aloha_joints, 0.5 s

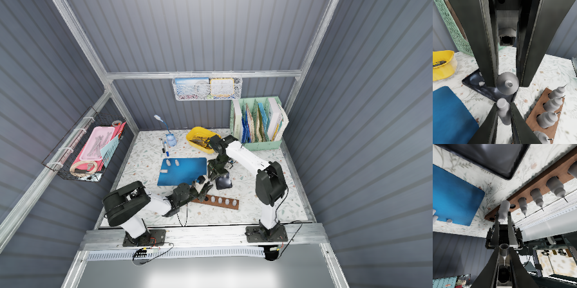R joints 35 106 94 -78 -31 91, 238 -35 162, -30 43 -85, -83 -55 1, 15. L joints -54 97 21 60 2 1, 234 -26 92, 55 -79 -27, -82 -57 2, 21. Camera -130 -60 892, 63 -1 -77, -3 -100 -1
[-0.938, 1.702, 0.367, 1.046, 0.029, 0.013, 0.22, 0.609, 1.848, 1.637, -1.355, -0.536, 1.592, 0.16]

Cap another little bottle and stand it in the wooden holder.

[-0.947, 1.688, 0.372, 1.126, 0.024, 0.037, 0.16, 0.620, 1.846, 1.630, -1.350, -0.546, 1.594, 0.10]
